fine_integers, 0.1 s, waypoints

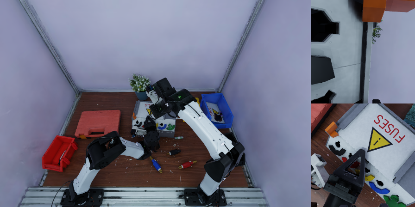R 329 -64 291, 45 33 -83, 59 -81 0, 32. L 386 -17 140, 98 21 1, -3 6 100, 12. Camera -117 -69 877, 64 1 -77, 0 -100 -1
32950,-6441,29147,-27027,-8736,-8251,3152,38575,-1657,14005,10426,13746,13217,1161

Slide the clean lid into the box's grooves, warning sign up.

32949,-6462,29149,-27072,-8606,-8258,3150,38459,-3017,13839,11456,13030,13138,1102
